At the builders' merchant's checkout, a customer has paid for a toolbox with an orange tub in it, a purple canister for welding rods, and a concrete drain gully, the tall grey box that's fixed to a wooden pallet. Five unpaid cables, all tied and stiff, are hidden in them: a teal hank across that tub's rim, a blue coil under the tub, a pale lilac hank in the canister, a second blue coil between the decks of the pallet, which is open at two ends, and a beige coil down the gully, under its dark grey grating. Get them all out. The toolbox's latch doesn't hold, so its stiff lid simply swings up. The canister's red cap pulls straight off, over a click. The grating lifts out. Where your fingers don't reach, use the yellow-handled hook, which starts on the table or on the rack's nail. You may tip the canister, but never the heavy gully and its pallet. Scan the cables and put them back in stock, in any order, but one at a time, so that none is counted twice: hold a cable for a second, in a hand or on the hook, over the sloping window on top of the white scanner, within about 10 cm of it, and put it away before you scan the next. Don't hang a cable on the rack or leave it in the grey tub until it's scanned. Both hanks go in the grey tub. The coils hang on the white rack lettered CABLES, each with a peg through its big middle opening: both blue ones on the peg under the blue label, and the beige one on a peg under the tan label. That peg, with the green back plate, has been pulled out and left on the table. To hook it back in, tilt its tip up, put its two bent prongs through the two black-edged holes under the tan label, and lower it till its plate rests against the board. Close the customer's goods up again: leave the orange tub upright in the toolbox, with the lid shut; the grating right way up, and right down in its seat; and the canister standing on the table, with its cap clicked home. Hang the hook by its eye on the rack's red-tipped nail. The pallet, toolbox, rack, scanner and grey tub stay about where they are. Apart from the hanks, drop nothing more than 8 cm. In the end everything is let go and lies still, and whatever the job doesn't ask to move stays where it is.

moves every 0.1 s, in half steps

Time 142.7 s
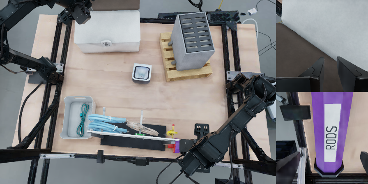C574 R565716248522597496510502600077 L447675389540585533425551458018

L523420521485452447500
L521420525483450447500
L520426535481452449491
L518428541479454449491
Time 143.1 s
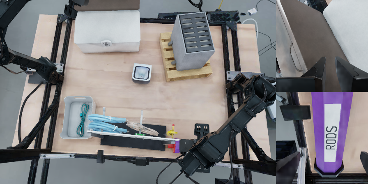C574 R565716248522597496510502600077 L452660394556572542466565432011

L517438551477454449495
L517442557473456447500
L517452567471456447492
L518460573469458449492
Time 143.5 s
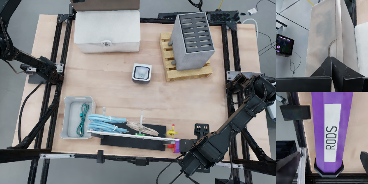C574 R565716248522597496510502600077 L456650404564560549507558419000

L518474581466462450500
L520484587464464450500
L523502595462466450500
L523516599458466450500
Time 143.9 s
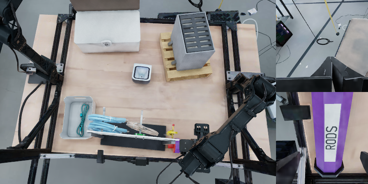C574 R565716248522597496510502600077 L461647425569548554550523416000

L518540587459482472500
L517556569460496492500
L510562538469518518500
L503566520474532535500
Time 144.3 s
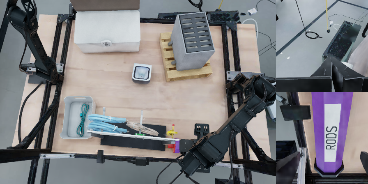C574 R565716248522597496510502600077 L464657437569560540550501413000

L498536506487524525500
L500512500494508508500
L501496488
L501494472
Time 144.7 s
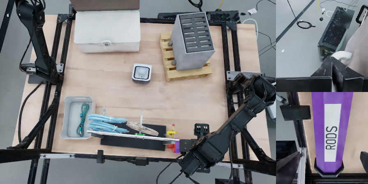C574 R565716248522597496510502600077 L464660436567567532543500410000

L500498460
L500496460
L500494452
L501494444
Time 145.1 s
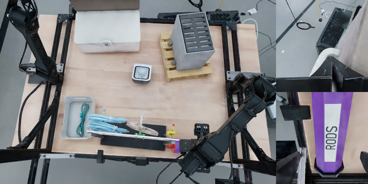C574 R565716248522597496510502600077 L464658427567566533543502410000

L501494434
L500498426
L502504414
L502510410
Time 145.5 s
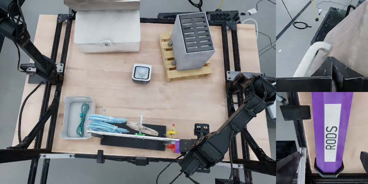C574 R565716248522597496510502600077 L464656413568566533543502410000

L502520408
L502526408
L502532410
L500538412
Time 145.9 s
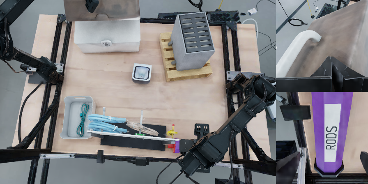C574 R565716248522597496510502600077 L464662393567567533543501410000

L500546416498500500500
L500552420
L500560428
L501562436
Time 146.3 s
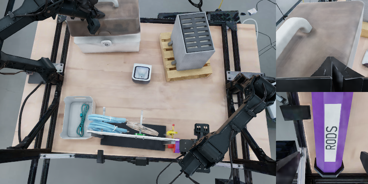C574 R565716248522597496510502600077 L464672377567567532542501409000

L502556454
L502550464
L499528482
L500508492
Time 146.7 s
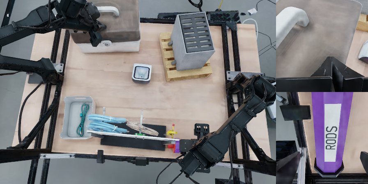C574 R565716248522597496510502600077 L465680371567567532542501409000

hold
hold
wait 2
R494530502502500502500
R488560505
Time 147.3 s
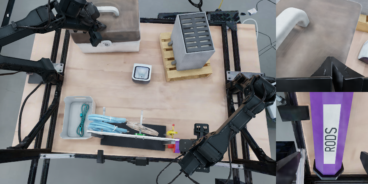C574 R565719248522598497510501600077 L465680370567567532542501409000

R490564502
R494552500
R496544498
R498542498
